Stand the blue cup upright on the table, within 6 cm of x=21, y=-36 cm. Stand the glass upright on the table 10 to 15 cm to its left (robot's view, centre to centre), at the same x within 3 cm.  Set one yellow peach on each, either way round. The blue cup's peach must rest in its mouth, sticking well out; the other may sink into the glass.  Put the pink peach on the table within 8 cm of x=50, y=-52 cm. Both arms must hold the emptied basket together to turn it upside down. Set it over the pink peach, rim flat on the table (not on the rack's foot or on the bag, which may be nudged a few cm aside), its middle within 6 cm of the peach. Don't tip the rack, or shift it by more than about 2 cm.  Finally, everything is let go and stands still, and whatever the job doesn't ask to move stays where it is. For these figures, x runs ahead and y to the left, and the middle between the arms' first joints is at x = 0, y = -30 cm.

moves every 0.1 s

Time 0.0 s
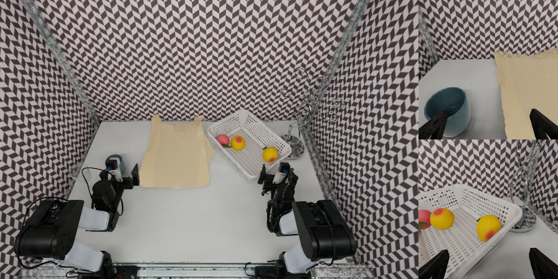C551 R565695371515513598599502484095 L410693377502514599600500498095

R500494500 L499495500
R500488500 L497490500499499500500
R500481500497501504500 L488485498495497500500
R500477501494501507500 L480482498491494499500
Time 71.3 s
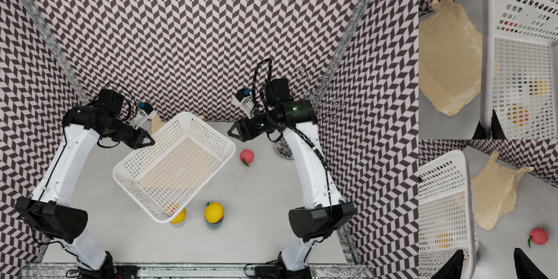C551 R517640373441570540571523566059 L449651371556578527570473434005

R473502494502488501500
R477502498501491502500
R483502501501493502500
R486502504501495502500
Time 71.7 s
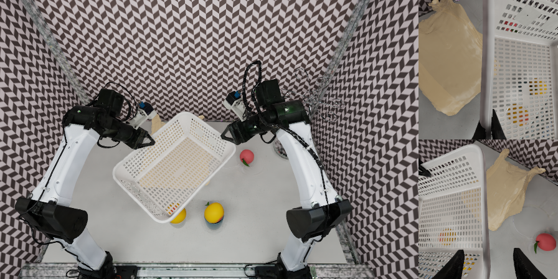C551 R512641371439571535567522571058 L449651371556578527570473434005

R486501505502496502500
R486502505502496502500
R486503506502497502500
R487505506
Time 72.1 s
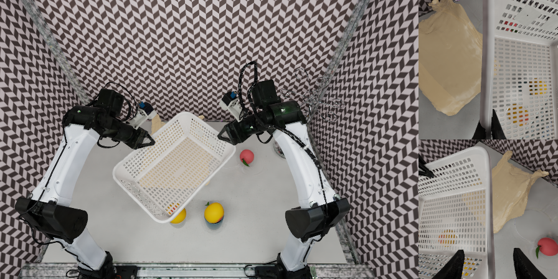C551 R509641371438570535565521573058 L449651371556578527570473434005

R490504506
R492502506
R494501505
R495501505
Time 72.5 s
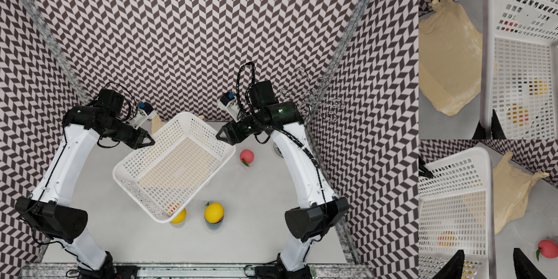C551 R508641372437570535565521573058 L449651371556578527570473434005

R495502504
R495502504
R495502503
R496501502
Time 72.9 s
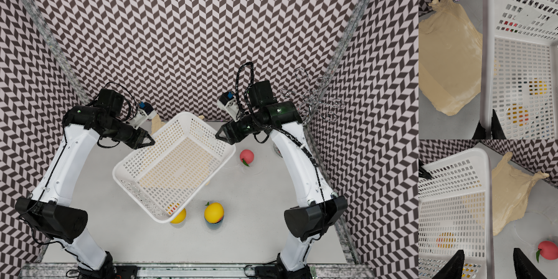C551 R507642373437569535565521573058 L449651371556578527570473434005

R497500500
R498498499
R499498498
R499498498
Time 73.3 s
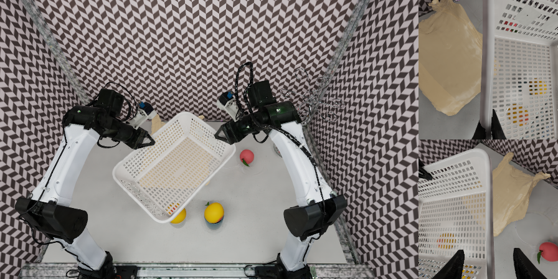C551 R507642373437569535564522574058 L449651371556578527570473434005

R500499499
R500499499
hold
hold
R497502501500500500494
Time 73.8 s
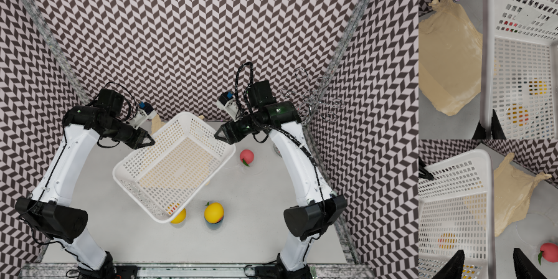C551 R507642373436569535564522574057 L449651371556578527570473434005

R493505504500500500494
R484512509499500500489
R476519513499500499491
R475524516499501498488
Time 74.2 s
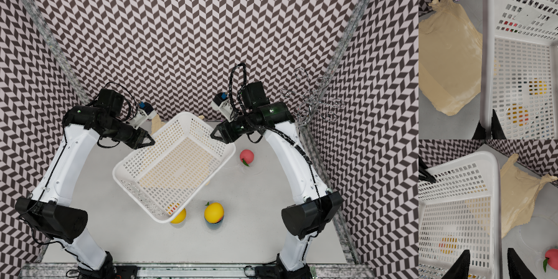C551 R501645374434568532561523575043 L449651371556578527570473434005

R478525518500502498493
R488517516501504498495
R494509514502504498500
R499504511502504498463
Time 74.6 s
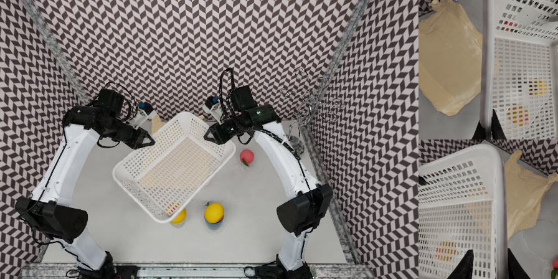C551 R496650377435569531562524575036 L449651371556578527570473434005

R501502508502503498464
R500502505501502499486
R497499501
R497499501
R497499501
R500493502505499498496 L503496503503499498495
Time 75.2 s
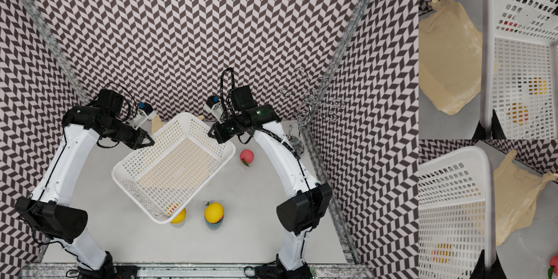C551 R497651378437570534564523573005 L449651371556578527570473434005

R503487504508499497496 L506493505506499497495
R508475506514499494496 L511487508512499494495
R512463507520499493496 L516480510518499492495
R516455506523499491496 L520475510521499490507
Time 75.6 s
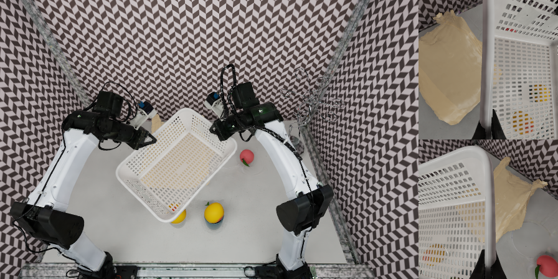C551 R499646381440569541565512575005 L451650373559572535569477431005

R518452504525500490496 L522473512523500489500
R520448502527501489496 L525470513525501489500
R521446500528501489496 L526469513526502488500
R521444497529501489496 L527466513526502489500
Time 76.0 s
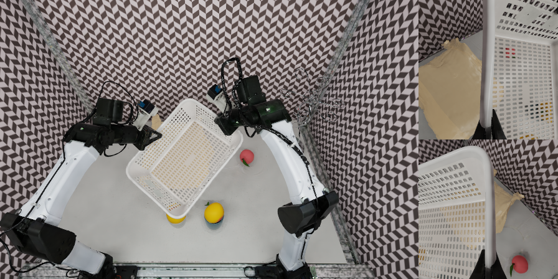C551 R503638382446566552565493576005 L455647376564560547568484429005

R520443495530501489496 L526464513525503490500
R518443494530501488496 L525463513525503491500
R515443493531501488496 L523463513525502492500
R512445492530500487496 L521464512524501492500
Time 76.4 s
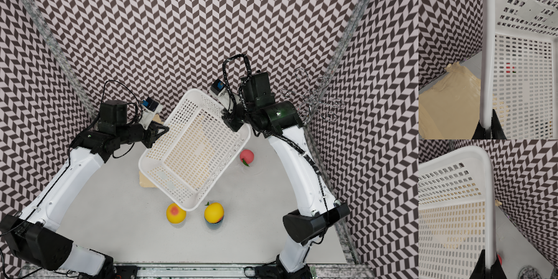C551 R508626382455558567565470570005 L462642379570545555565492424005

R511446491530499487496 L520464511524501492500
R509448490530498487496 L519464511524500491500
R507451490529498487496 L518464510523500491500
R505453489528498487496 L517464510523499491500
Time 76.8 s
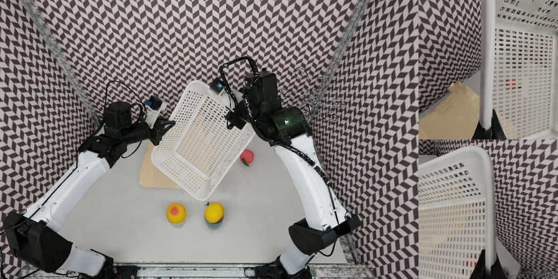C551 R512615380463547580560446559005 L468637382574530560562501422005

R504453488528498487496 L515463510524499491500
R503456487528498487496 L515464510523498491500
R502458486528498486496 L515465510523498490500
R501460486527498486496 L516466511523498490500
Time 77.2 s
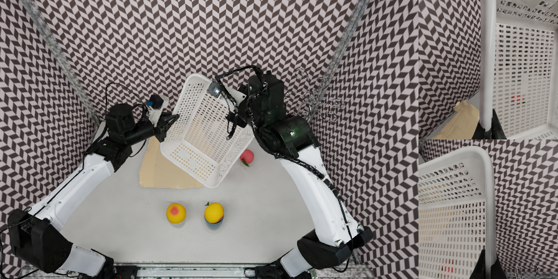C551 R513605377467532589553428545005 L472631384576514563562511423005

R500463487527499485496 L516469512522498490500
R499467487527499484496 L515471511521497490500
R498469486526498484496 L514472510521497490500
R498470484526498484496 L513470509521497489500
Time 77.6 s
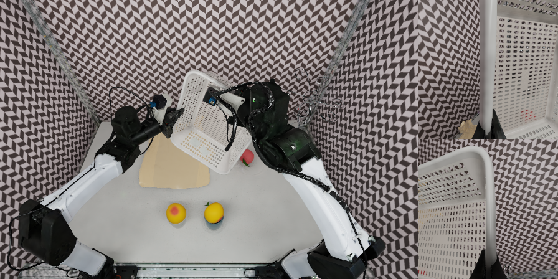C551 R513597373472514595541413525005 L477627388576496564564520426005

R497471484527498485496 L512468508522496489500
R497474483527497485496 L511469507522496489500
R496475482526497485496 L510469506522496489500
R495477482526497485496 L509469505522495489500
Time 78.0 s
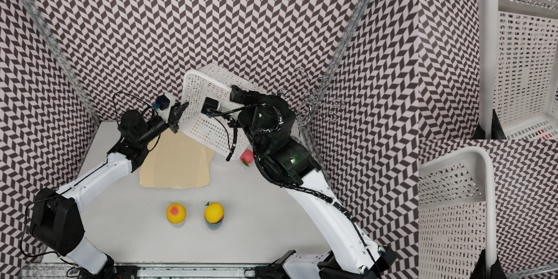C551 R513593370472497596530405505005 L480622391575478563566528431005

R495479481527497484496 L508470504521495489500
R496482480527497485496 L508469503522495490500
R496482479528497485496 L508468502522495490500
R496483478529497485496 L507465501523494490500
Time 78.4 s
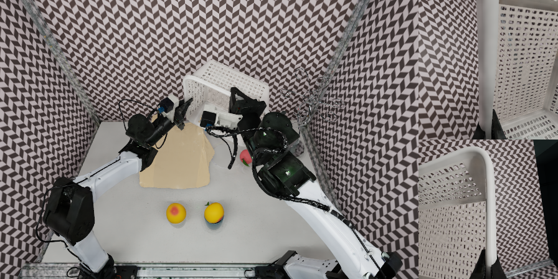C551 R513592366471480594519403486005 L484620394571464560570533437005

R496483477529496485496 L506463499524494490500
R497485477530496486496 L506462498524494490500
R497488478530496486496 L506464498524494490500
R498492479530496486496 L506467498523493491500
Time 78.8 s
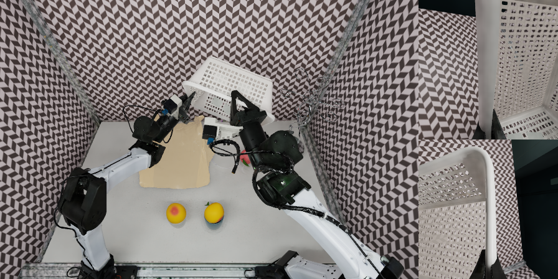C551 R513591362467462587510408463005 L486615395567448553574540446005

R498496480529496486496 L507470497522493491500
R499499480529496486496 L507472496522493491500
R499501481530496486496 L508473496522493491500
R500504482530496486496 L509475496521493492500
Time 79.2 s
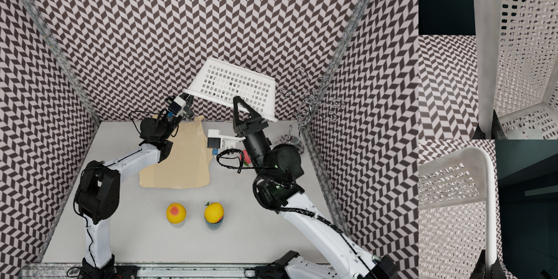C551 R515592359462446575504418443005 L488610397561434544579545458005

R500505483529497487496 L509477495520494492500
R498503486523498488496 L506481495515495494500
R498504488520499490496 L506484495512495494500
R499504490518499491496 L507486495510496495500
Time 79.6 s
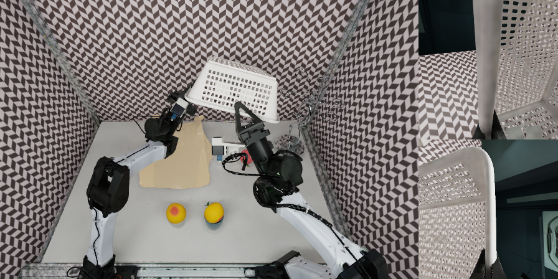C551 R515594356456435562501431428005 L489606396556424534583547469005

R501506492517500491496 L509488497509496496500
R502507494515500492496 L510493499506497496500
R502508495514501493496 L511494499506497497500
R503508495514501493496 L511494499506497497500
